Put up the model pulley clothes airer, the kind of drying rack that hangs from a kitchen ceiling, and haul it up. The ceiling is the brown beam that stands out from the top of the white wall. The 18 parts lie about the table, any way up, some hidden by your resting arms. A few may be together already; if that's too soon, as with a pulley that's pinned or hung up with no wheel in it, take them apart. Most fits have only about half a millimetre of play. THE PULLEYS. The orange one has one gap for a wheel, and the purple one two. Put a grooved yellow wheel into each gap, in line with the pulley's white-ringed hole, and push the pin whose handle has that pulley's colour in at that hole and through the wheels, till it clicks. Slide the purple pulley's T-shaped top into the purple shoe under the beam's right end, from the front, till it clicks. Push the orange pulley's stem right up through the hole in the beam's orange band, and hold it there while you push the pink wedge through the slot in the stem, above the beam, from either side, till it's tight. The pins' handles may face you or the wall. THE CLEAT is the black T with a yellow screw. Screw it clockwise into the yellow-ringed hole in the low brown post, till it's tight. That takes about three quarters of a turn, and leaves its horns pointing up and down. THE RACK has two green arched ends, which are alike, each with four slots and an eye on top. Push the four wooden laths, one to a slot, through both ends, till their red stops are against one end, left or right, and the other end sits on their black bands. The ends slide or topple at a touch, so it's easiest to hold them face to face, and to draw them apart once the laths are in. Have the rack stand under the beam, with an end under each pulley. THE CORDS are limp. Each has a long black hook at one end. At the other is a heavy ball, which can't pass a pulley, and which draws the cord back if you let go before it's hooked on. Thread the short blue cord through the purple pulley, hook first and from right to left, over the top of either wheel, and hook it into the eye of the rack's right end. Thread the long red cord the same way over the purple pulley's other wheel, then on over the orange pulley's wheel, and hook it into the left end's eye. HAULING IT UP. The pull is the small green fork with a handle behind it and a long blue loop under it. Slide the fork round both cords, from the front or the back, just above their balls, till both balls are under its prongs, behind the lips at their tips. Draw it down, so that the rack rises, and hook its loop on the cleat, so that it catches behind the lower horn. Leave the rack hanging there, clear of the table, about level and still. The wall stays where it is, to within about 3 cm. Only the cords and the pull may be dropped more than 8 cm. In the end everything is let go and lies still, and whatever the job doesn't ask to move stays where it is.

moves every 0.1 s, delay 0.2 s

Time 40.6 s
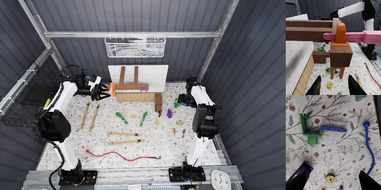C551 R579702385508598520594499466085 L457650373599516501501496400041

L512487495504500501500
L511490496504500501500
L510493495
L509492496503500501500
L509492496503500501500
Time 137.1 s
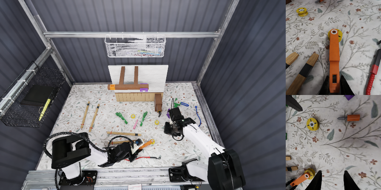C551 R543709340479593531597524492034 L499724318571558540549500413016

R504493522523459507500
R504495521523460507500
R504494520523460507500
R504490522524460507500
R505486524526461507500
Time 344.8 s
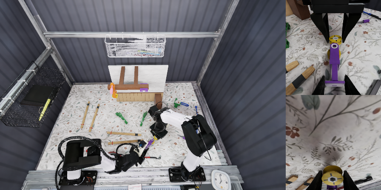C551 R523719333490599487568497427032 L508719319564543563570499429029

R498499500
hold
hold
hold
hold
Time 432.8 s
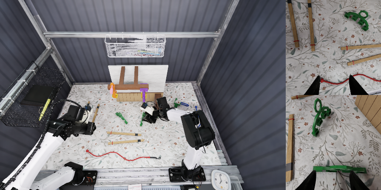C551 R504711368428565524536505593053 L427683335513589544599493485044

R499497513505502499500
R500495513505503499500
R500494513505503499500
R500494513506503499500
R500494513506502499500
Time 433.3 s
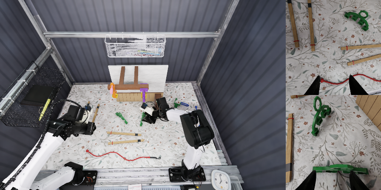C551 R503712367428565524536506593053 L427683335513589544599493485044

R500494512505502500500
R500495509504501500500
R500496506
R500498503
hold
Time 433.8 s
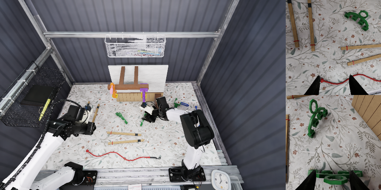C551 R503711370429564528537501593053 L427683335513589544599493485044

hold
hold
hold
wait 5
R500500500500500500460
R500500500500500500460
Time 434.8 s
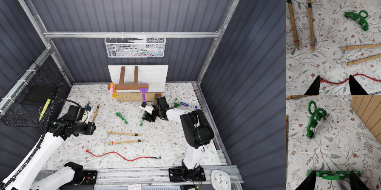C551 R503710371429564529537500593053 L427683335513589544599493485044

R500500500500500500466
R500500500499500500468
R500500500499500500468
R500500500499500500468
R502486498
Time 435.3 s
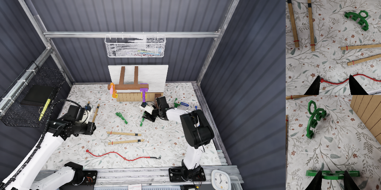C551 R503710371429564529538500593033 L427683335513589544599493485044

R503471497
R518466480
R532463462
R541474442502497501490
R540490428499494500490
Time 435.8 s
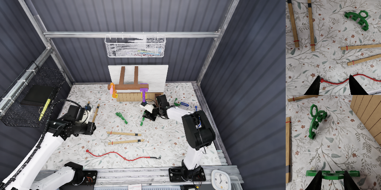C551 R505705369429565528538501592034 L427683335513589544599493485044

R513503419497483501490
R489507416497473502490
R461504435497467503490
R443503451497466503490
R440501490498475504490
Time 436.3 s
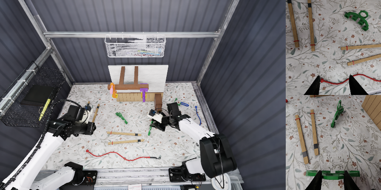C551 R512700344426565518522498598034 L427683335513589544599493485044

R443497523499486504490
R455501536500494504490
R464506536501498504490
R478513518500499503490
R487518505
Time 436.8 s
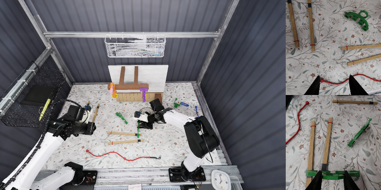C551 R491704350423564501501500600034 L427683335513589544599493485044

R494511499
R497505497
R499504495
R500505493
R500505492
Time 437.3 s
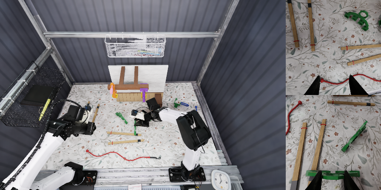C551 R488707354422563502501499600034 L427683335513589544599493485044

R501506491
R500505492
R500502494
R499499497
R499499498
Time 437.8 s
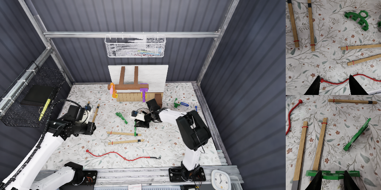C551 R488709352423563501501500600034 L427683335513589544599493485044

R499499498
R499498499
hold
hold
hold
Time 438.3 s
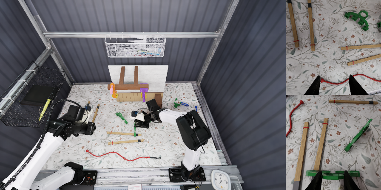C551 R488708352422563500501501600034 L427683335513589544599493485044

R500501500
R500502500
R500503500501499499490
R500504500
R500505500
R500506501
R500507501
R500507501
R501507501
R501507501
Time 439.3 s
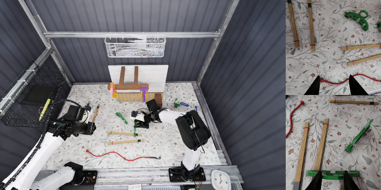C551 R487709352422562499500501600034 L427683335513589544599493485044

R501507501
R502507501
R502507501
R502507500
R502507501
R502507501500500497490
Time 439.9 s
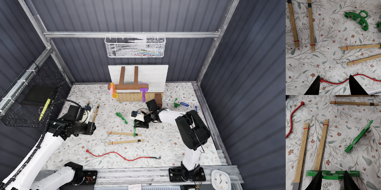C551 R487709352421562499500501600034 L427683335513589544599493485044

R503507501500501497490
R503506501500501497490
R503507501500501497490
R503507501500501497490
R503507501500501497517
R503507501500501497517
R503507501500501497515
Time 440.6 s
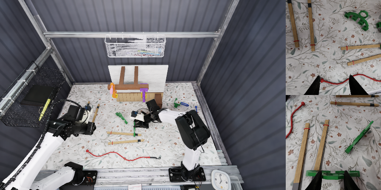C551 R487709352421561499499501600034 L427683335513589544599493485044

hold
R501497501
R501497501
R502497501 L507504510503503498509
R502496501 L513508520506506497509
R506494502 L524514536511512494505
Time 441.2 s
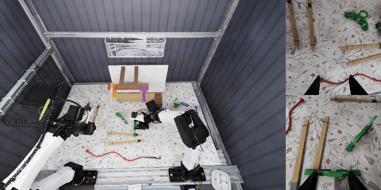C551 R487711352422563498499501600049 L427683335513589544599493485048

R509492502 L532518547514517492500
R514487502 L537516552519521490500
R518482501 L539511554523522489500
R523473502 L539505551527523489500
R525467501501500503500 L539501548529524490500
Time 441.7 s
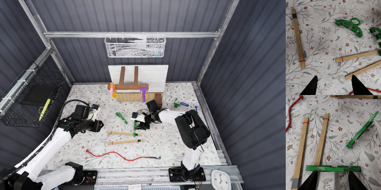C551 R491711351425566499500502600049 L436694348527583549594488468053

R534465490500503502500 L537499542531524491500
R541465480498507501500 L535497538531524491500
R547470473495514499500 L533496532530522492500
R548479472491519497500 L533495529529520493500
R531485492489523496500 L531497527525515494500
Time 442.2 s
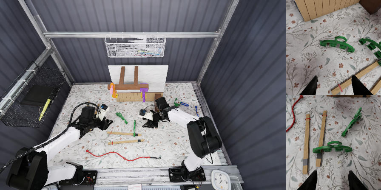C551 R506700349426567507509499600049 L448702359548567557582490443053

R515488512488525496500 L529499526520511495500
R504492516490519498500 L525499523516508496500
R500492513493512500500 L522498519513506497500
R497492508496506502500 L516493514511504497500
R496494504497503502500 L512489510509503497500
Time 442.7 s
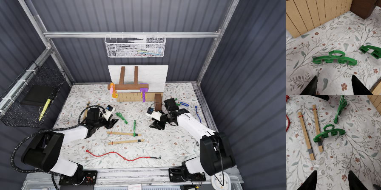C551 R515697348435574519534506594049 L455709367556557560575496434053

R495493504498502503500 L508486508508502498500
R494492504499501504500 L506488506506502498500
R495492504500500503500 L506490504505502498500
R496494502500500503500 L506490504505502499500
R496496501 L506491504505502499500
